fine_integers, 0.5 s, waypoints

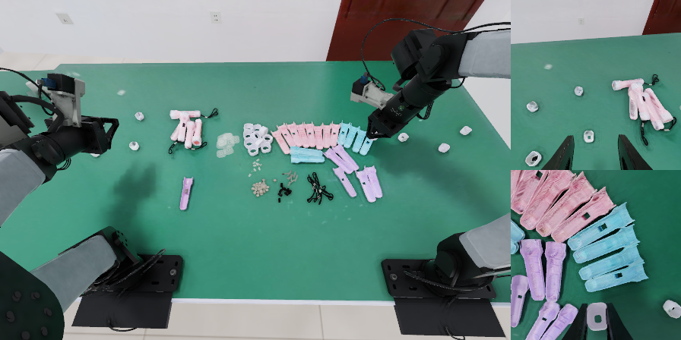R 327 -240 76, 19 13 -97, 65 -76 3, 19. L 292 398 146, 88 -11 -45, -12 -99 0, 43. Camera -68 43 522, 53 3 -85, 2 -100 -2
32699,-23962,7551,-28769,-10733,-3469,1865,29242,39768,14619,26199,-1568,16055,4256

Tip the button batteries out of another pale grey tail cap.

34843,-28402,8735,-29627,-4556,-6844,1588,29215,39727,14597,26125,-1545,16068,4252
